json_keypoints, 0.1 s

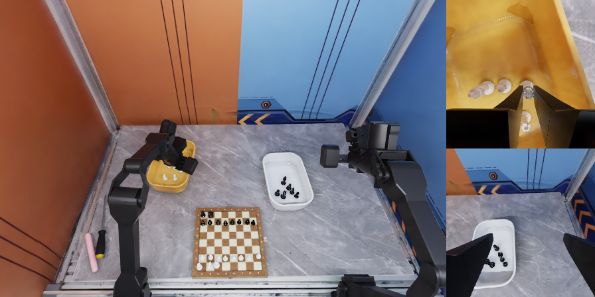R 352 -307 298, 78 0 -62, -1 -100 -1, 86. L 488 235 44, 30 -16 -94, -44 -90 1, 10. Camera -128 55 878, 65 0 -76, 0 -100 0
{"right": {"points": [257.8, -307.0, 372.7, 352.2, -254.1, 298.5, 351.0, -360.1, 297.1]}, "left": {"points": [452.1, 253.7, 157.0, 481.2, 221.0, 44.2, 494.4, 248.0, 43.8]}}

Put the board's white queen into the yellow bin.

{"right": {"points": [257.9, -306.9, 372.7, 352.1, -253.8, 298.4, 351.1, -359.8, 297.1]}, "left": {"points": [453.3, 253.8, 156.5, 479.6, 215.7, 43.8, 498.4, 253.3, 43.4]}}
